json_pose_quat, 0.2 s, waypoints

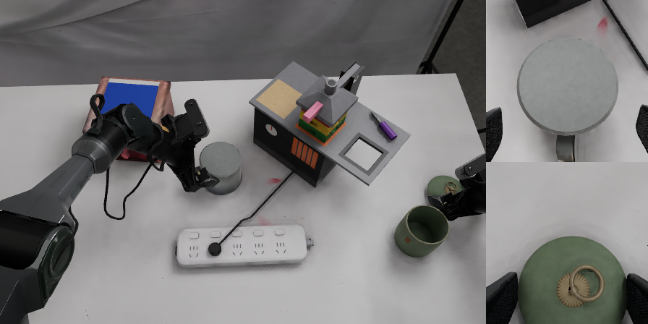R 416 -431 22, 55 28 -79, 45 -89 -1, 80. L 455 78 98, 19 -52 -83, -93 -36 1, 99. Camera 8 6 847, 51 -1 -86, -2 -100 0
{"right": {"position": [0.416, -0.431, 0.022], "rotation": [0.079, -0.920, -0.218, -0.316], "gripper": 0.080}, "left": {"position": [0.455, 0.078, 0.098], "rotation": [0.168, 0.789, -0.540, 0.239], "gripper": 0.099}}

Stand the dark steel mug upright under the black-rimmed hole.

{"right": {"rotation": [0.079, -0.920, -0.217, -0.316], "gripper": 0.039}, "left": {"position": [0.465, 0.066, 0.084], "rotation": [0.164, 0.784, -0.547, 0.242], "gripper": 0.100}}
